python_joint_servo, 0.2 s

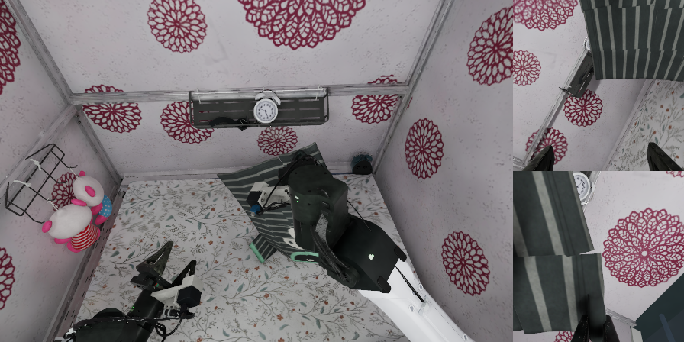R joints 47 83 113 -41 50 -109, 319 -137 522, 99 -5 -10, 11 44 89, 11. L joints -62 38 38 0 -40 58, 207 127 344, 92 -39 3, -18 -50 -85, 75. Camera -61 -44 887, 69 -1 -72, -3 -100 -2
right.servo_j([0.821, 1.444, 1.978, -0.714, 0.868, -1.895])
right.gripper.move(0.011)
left.servo_j([-1.085, 0.657, 0.665, 0.002, -0.698, 1.012])
left.gripper.move(0.075)

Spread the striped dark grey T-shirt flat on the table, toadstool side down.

right.servo_j([0.822, 1.444, 1.978, -0.719, 0.863, -1.891])
right.gripper.move(0.000)
